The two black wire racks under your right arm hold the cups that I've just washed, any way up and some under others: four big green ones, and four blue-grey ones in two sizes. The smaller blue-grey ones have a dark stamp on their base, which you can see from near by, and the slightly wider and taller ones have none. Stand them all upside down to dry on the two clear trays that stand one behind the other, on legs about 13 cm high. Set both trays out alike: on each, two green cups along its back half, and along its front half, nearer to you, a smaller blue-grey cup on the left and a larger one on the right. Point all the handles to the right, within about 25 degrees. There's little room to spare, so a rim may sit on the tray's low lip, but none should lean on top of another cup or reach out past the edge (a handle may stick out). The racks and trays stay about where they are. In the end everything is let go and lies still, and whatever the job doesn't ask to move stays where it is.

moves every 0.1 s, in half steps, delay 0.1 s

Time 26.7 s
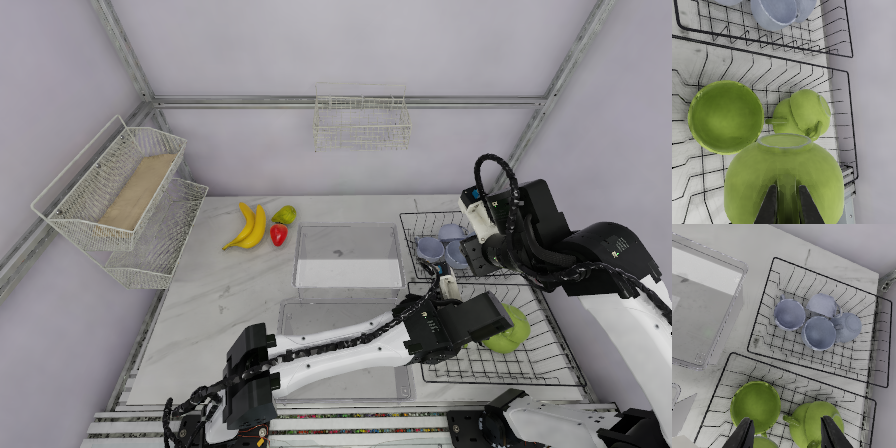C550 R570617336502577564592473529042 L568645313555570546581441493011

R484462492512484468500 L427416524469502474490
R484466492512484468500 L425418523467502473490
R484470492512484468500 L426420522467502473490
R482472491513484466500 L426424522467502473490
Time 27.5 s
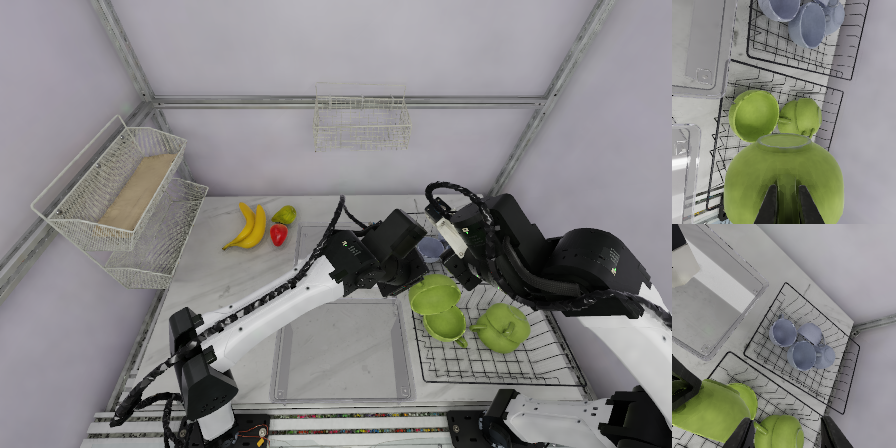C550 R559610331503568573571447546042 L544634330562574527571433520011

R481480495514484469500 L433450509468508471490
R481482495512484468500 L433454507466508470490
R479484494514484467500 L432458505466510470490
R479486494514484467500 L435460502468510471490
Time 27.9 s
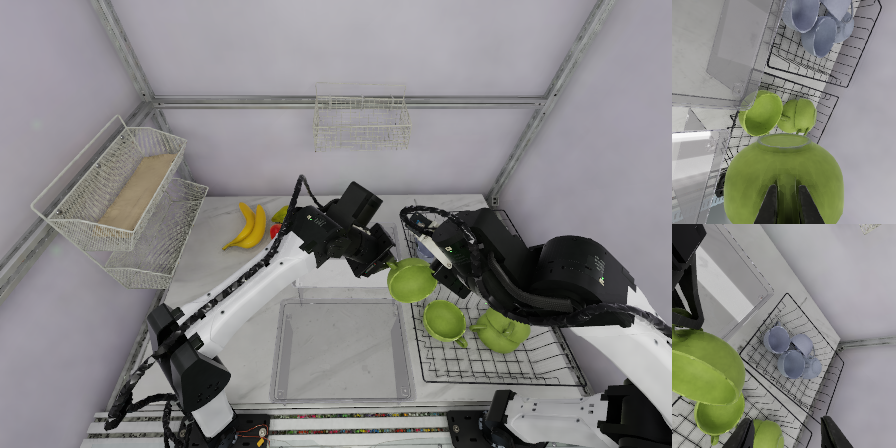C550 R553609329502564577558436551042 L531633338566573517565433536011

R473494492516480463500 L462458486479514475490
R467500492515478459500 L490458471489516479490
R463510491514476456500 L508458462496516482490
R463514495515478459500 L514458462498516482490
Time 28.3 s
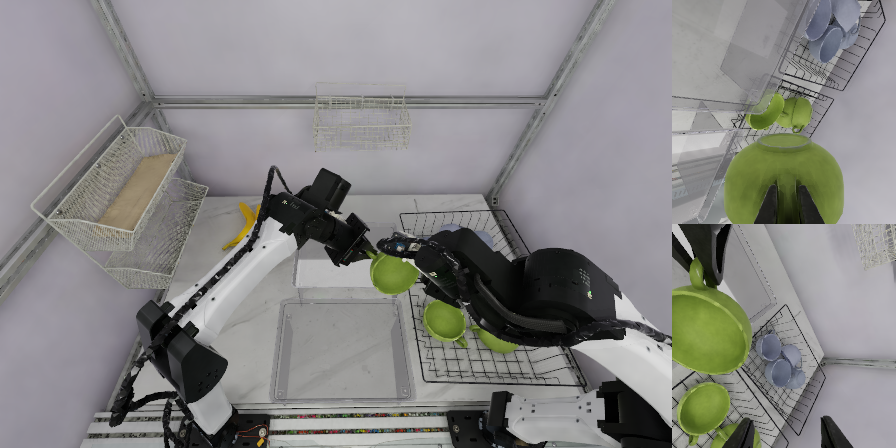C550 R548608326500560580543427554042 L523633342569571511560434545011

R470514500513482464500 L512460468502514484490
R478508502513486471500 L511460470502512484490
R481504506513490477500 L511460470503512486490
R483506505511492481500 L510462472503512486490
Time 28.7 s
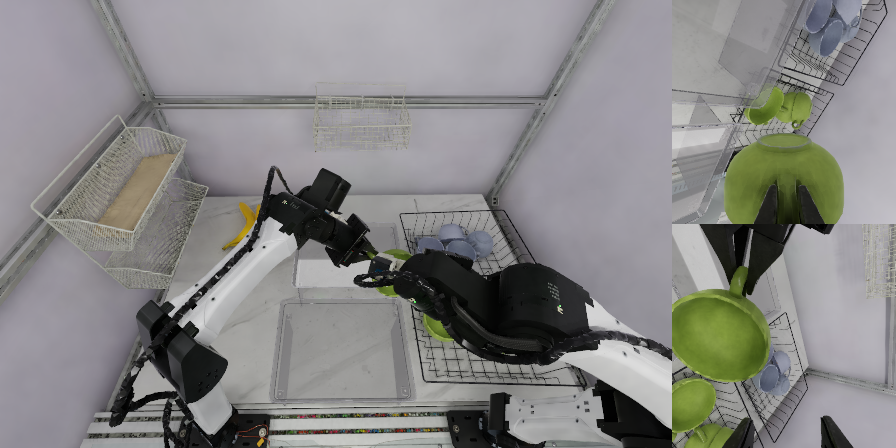C550 R542611324499557582522420556042 L523632341571570509560434545011

R485506505511494483500 L510462472503512486490
R487506506510494485500 L510462472503512486490
R488504504510494485500 L510462472503512486490
R488504504510496485500 L510462472503512486490
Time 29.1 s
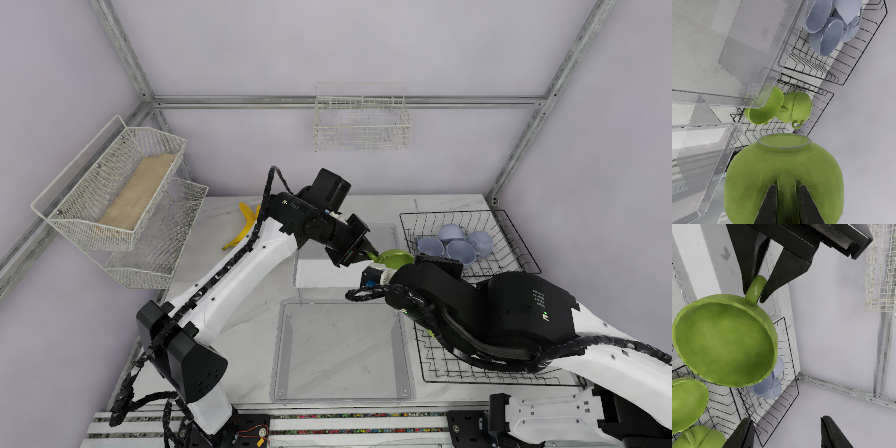C550 R539613323498555583512417555042 L523632341571570508560434545011

R494498504509498488500 L508462473503510486490
R497498508507500492500 L506466477502508488490
R501498509507502494500 L503476486503504492490
R501498509507504494500 L504490495
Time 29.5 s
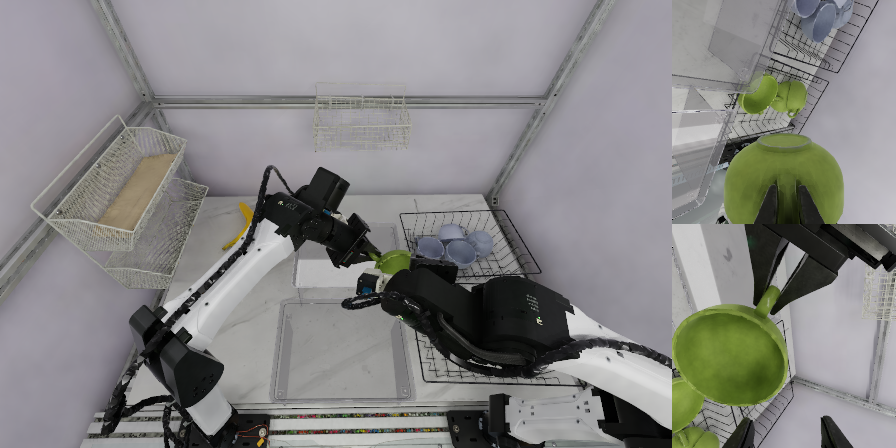C550 R538614322497554584508416554042 L524628338574567506559431542011

R503496510507504494500 L504498500
R504496508506504496500 L504498500
R504496508506504496500 L504498500
R504496508506504496500 L503498499
R504496508506504496500 L503498499
R504496508506504496500
R502498507504504495500 L503498499
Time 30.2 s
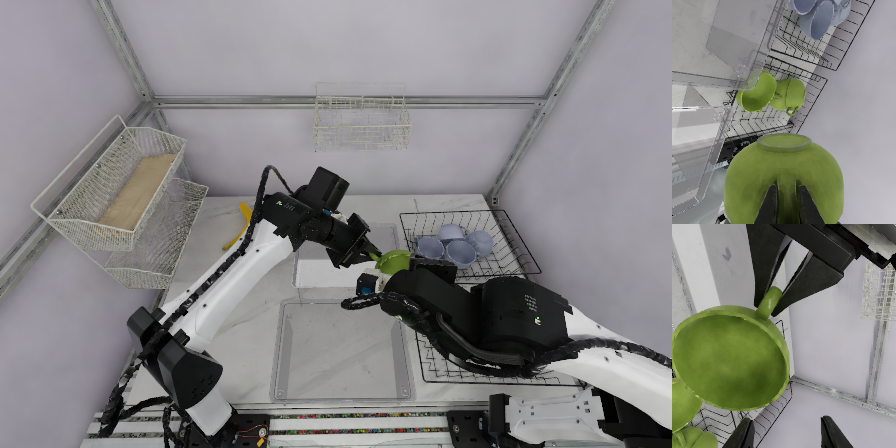C550 R538614322497554584507416554042 L524628338575566506558430542011

R500500506504502495500 L503498499
R499502504
hold
L502496501
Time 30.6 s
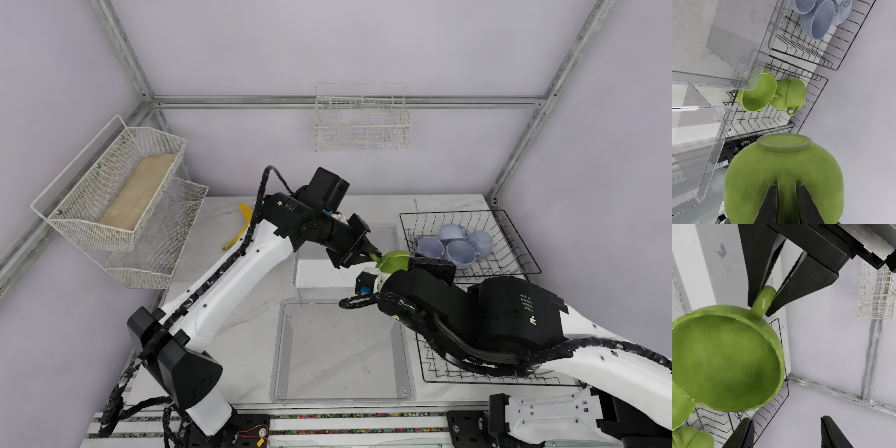C550 R538613323499552585507415552042 L524628337575566506559431542011

L502494501
L502496501
L502496501
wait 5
R500512517499502504500
R502522535497502508500
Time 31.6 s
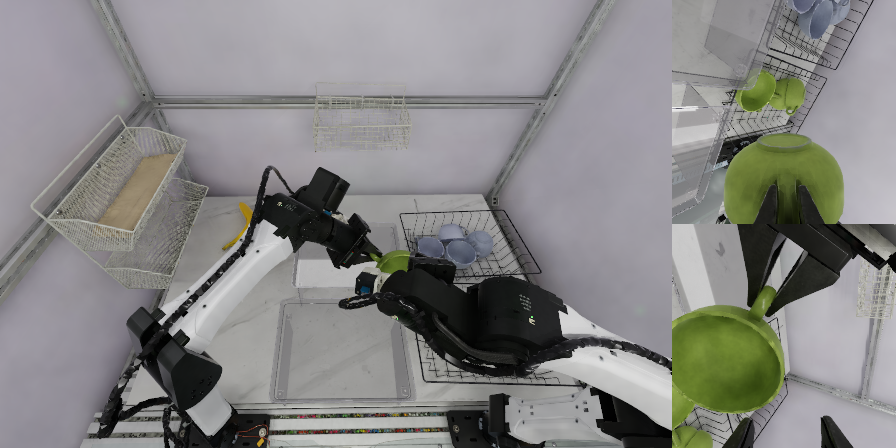C550 R538614323499552586506415552042 L524628337575566506558430541011

R502528546498502510500
R499518544499498515500
R491504529500494517500
R487498523501494515500
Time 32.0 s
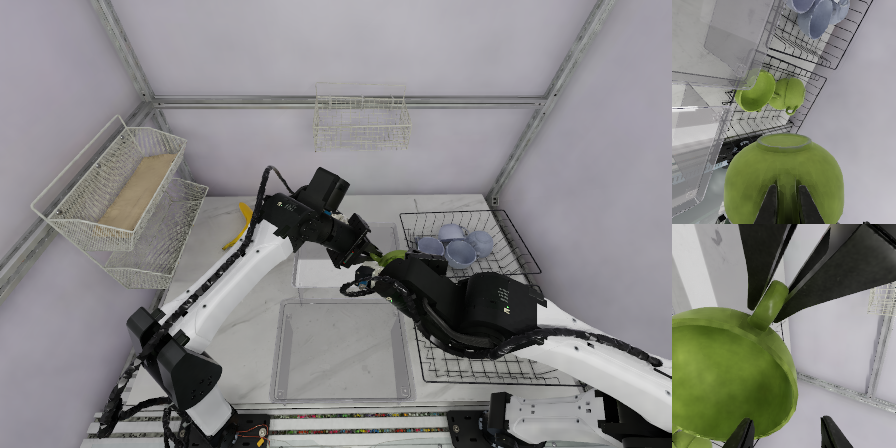C550 R539620330503552585507415552042 L524628337575566506558430541011

R489498519500494513500
R493500519498494512500
R494500517498496510500
R494498515498496510500
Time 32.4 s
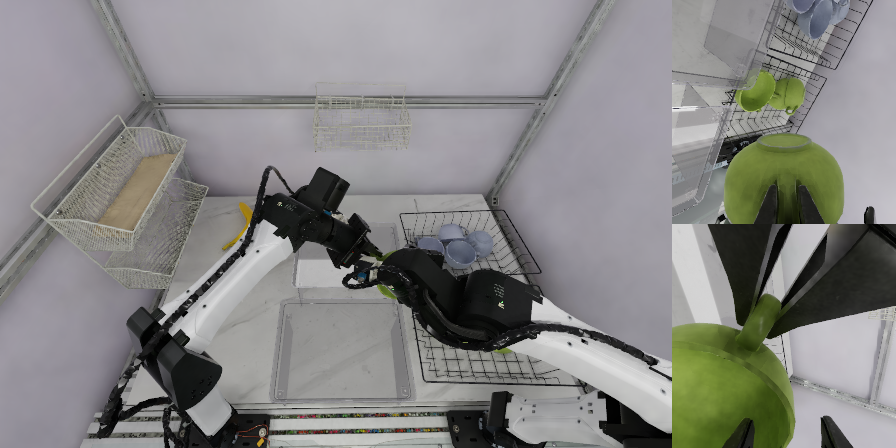C550 R538621333501552585508415552042 L524628337575566506558430541011

R493498512498496510500
R494502515498496510500
R495502513499496508500
R495498509499496508500
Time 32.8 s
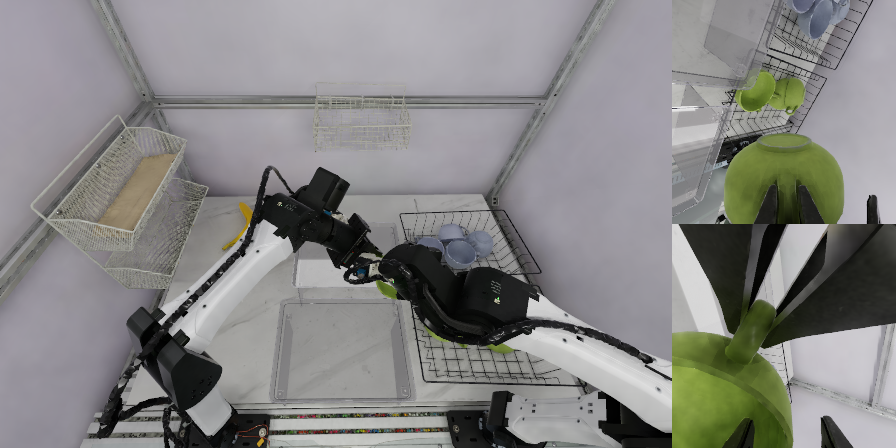C550 R538622336501552585508415552042 L524628337575566506558430541011

R494494504498496510500
R496492500498496510500
R497492501498496510500
R498492499499496508500
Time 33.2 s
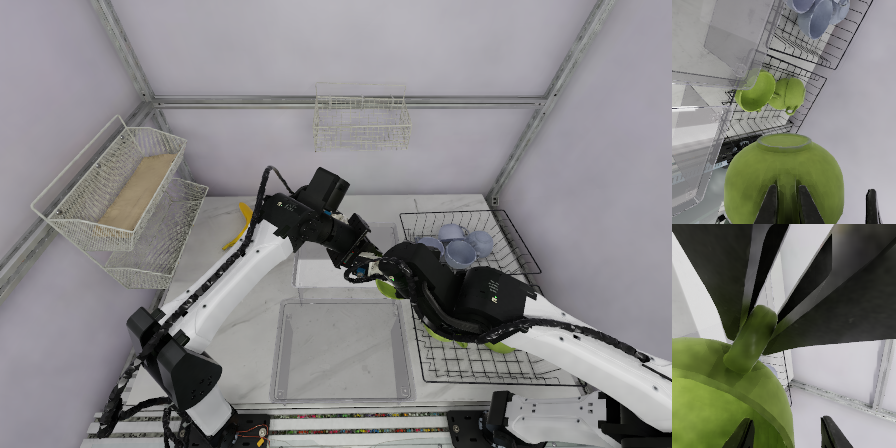C550 R538623336500552585508415552042 L524628337575566506558430541011

R498494499499498508500
R498492499499498508500
R498492499499498508500
R498492499499498508500
R498492499499498508500
R498492499499498508500
R500492500499498508500
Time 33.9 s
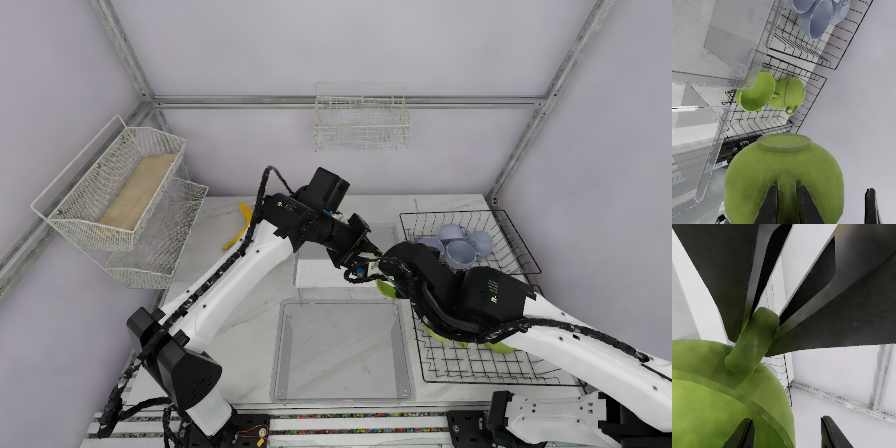C550 R538623337499552585508415552042 L524628337575566506558430541011

R501490498499498508500
R501492498500498506500
R500494500
R500496500
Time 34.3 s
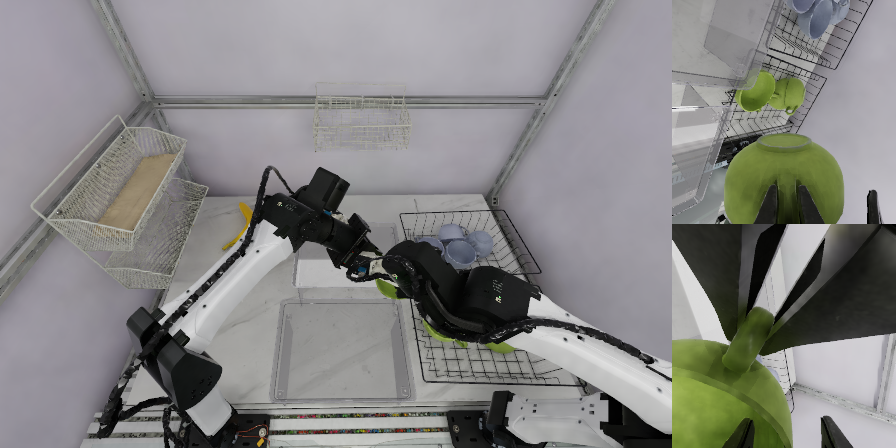C550 R538623336497553585510416553042 L524628337575566506558430541011

R500496500
R500496500
R500496500
R500496500
R500496500
R500496500
R500496500
R503496499
R503496499
hold
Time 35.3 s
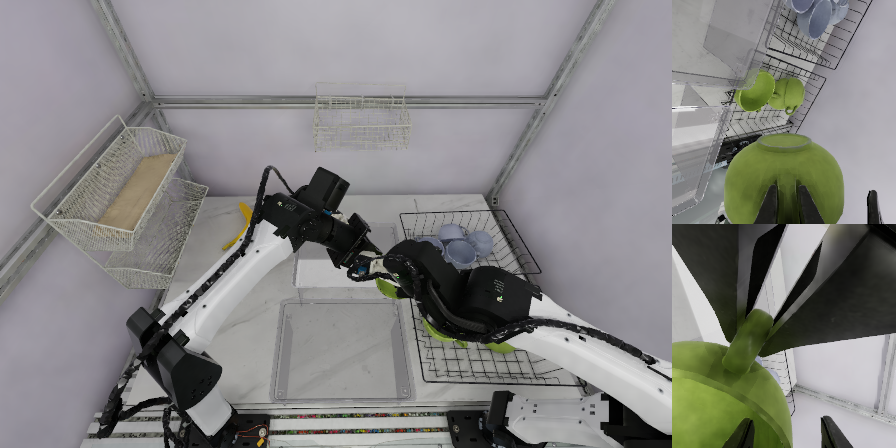C550 R538622336497553585511416553042 L524627337575566506558430541011

hold
hold
hold
R500500500500502500460
R500500500500500500460
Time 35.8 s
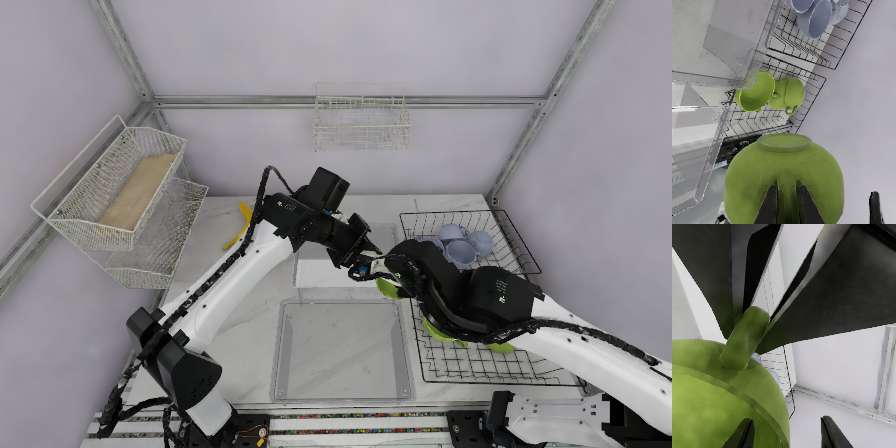C550 R538622336496553585511416553042 L524627337575566506558430541011

R500500500500500500480
R499498502500502500494
R499500502500502500494
R499498502502502501494
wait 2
L500502500498500499518
L500502500498500499518
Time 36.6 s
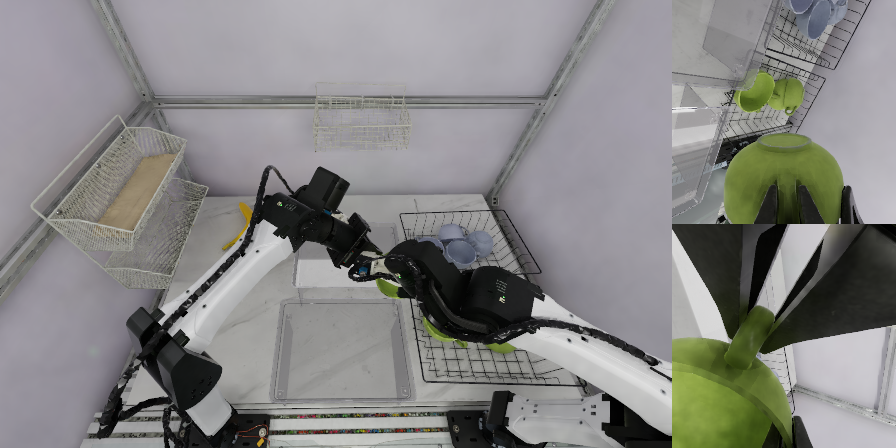C550 R538622336496553585510416553007 L524627338575565506558429541012

L498502499498500499515
L493514502
L492522504497498508500
L492522504497498508500
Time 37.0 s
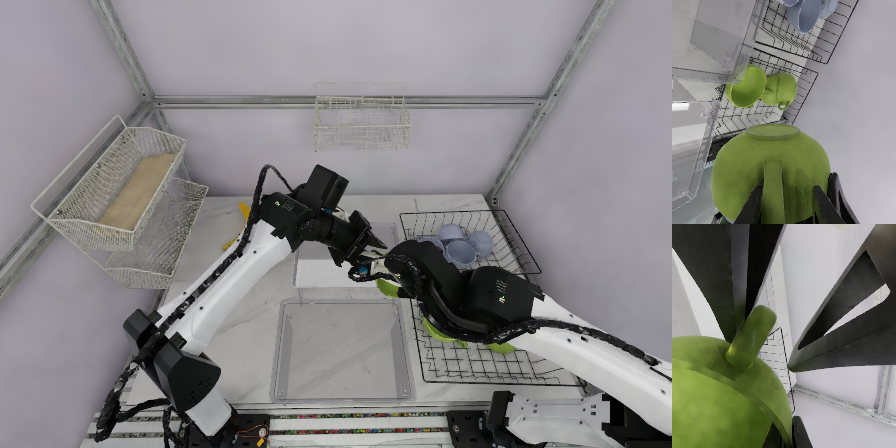C550 R538622336497553585510416553007 L525624337578563506556427540028

L475508504497498508500
L456492503499498508500
L450480507503498503500
L448476513508500501500
R496500500493494512494 L465478525517500494516
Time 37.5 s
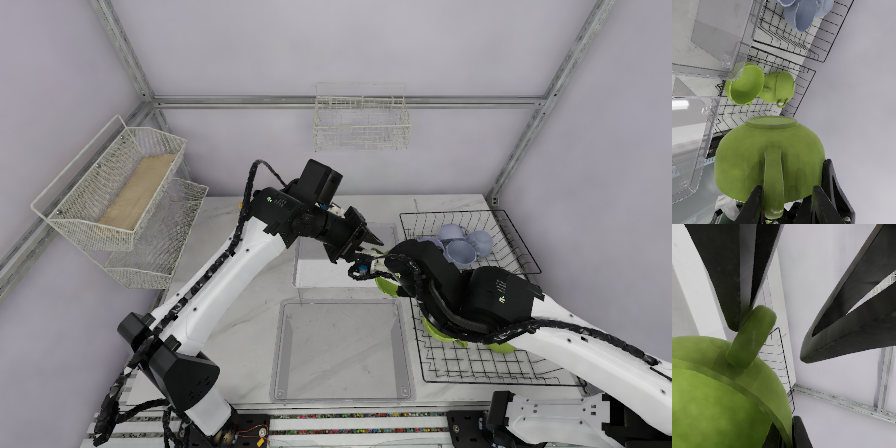C550 R538622337497552585512415552007 L523621337578562506555427539028

R491498501487486525494 L485482535526502488516
R487492501482482538494 L500488545534504483509
R485482501483478547494 L508502554537504482500
R478472496486474555494 L510508559539502482500
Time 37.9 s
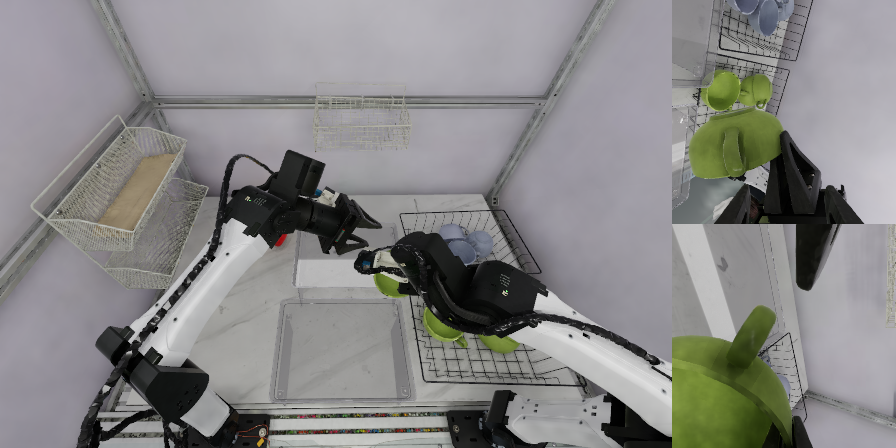C550 R538624338492557582515420557007 L520612339585552512547417528043

R470466493487474559494 L511504562542502479500
R464464493486472561494 L509494557546502479500
R459462495487472563494 L505486551549500478500
R459460495487470563494 L500482545551500476500
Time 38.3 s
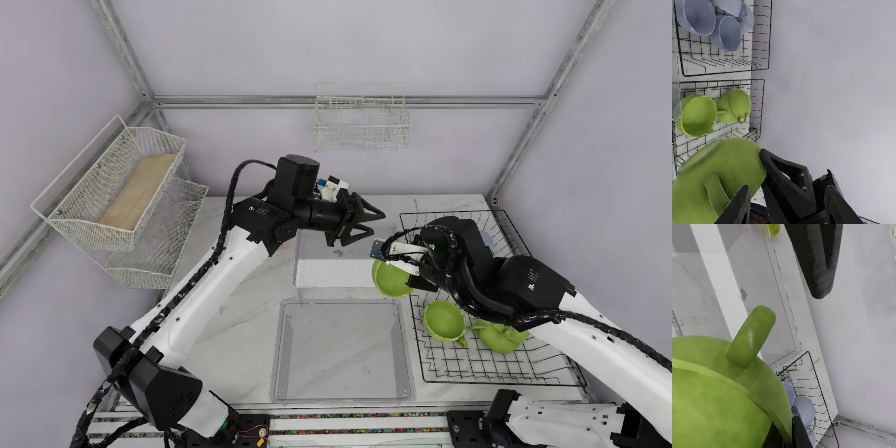C550 R538623339472562574529432568007 L523608345592535517535407508043

R458456493488470566494 L496480539551500476500
R457448490490470567494 L492480533553500477500
R455442490489468569494 L490480528553498477500
R454438487491468569494 L486480520554498480500
